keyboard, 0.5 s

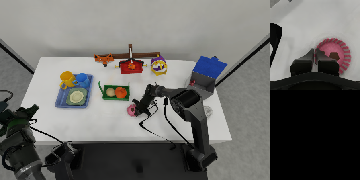R 31 834 249, -35 86 -36, -72 0 70, 4. L -464 527 165, -63 53 57, -68 -1 -74, 21. Camera 859, 2 89 46, 100 -2 0

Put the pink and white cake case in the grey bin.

R> a1 r33 x4 L> x1
